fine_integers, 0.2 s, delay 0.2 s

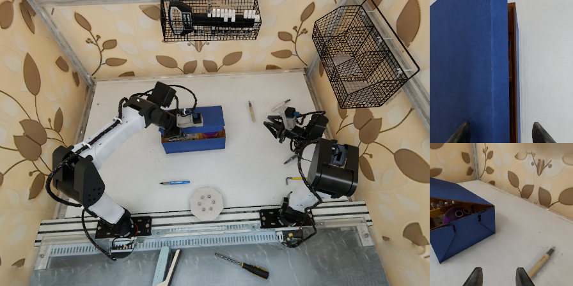R 349 -268 146, 62 78 -10, 78 -62 0, 30. L 313 59 165, 18 -47 -87, -98 -1 -20, 56. Camera -141 -33 889, 48 -2 -88, -6 -100 -1
34943,-26809,14565,-17847,-8659,-16103,3028,31322,5894,16501,19761,-20594,7017,5644

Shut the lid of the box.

34935,-26810,14562,-17853,-8656,-16109,3044,31706,5696,16706,19841,-20625,7130,5596
